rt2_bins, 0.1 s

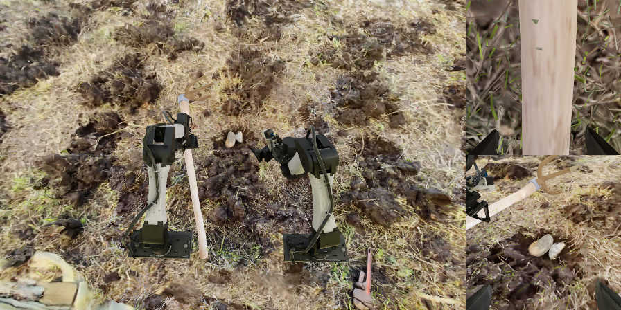R 466 -91 167, 68 65 -34, 68 -73 -2, 91. L 517 275 39, 24 5 -97, 18 -98 -1, 75. Camera -162 7 1170, 49 2 -87, 2 -100 -1

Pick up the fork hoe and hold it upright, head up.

0 128 128 127 128 128 128 0 128 128 128 128 128 128 47
